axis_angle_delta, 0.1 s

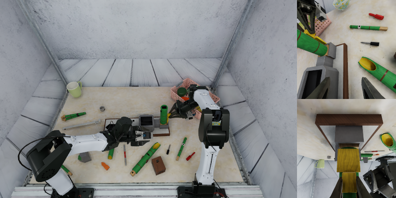R 388 -196 130, -3 71 -70, -100 -4 0, 19. L 268 -59 109, 29 -80 -53, -89 -2 -45, 53. Camera -127 -64 881, 65 0 -76, -1 -100 0

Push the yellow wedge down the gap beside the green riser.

right position: -0.1 0.0 -0.9; rotation: -0.36 -0.91 0.19 0.2; gripper: 0.0
left position: 0.0 0.0 0.0; rotation: -0.91 -0.35 0.22 0.1; gripper: 5.2
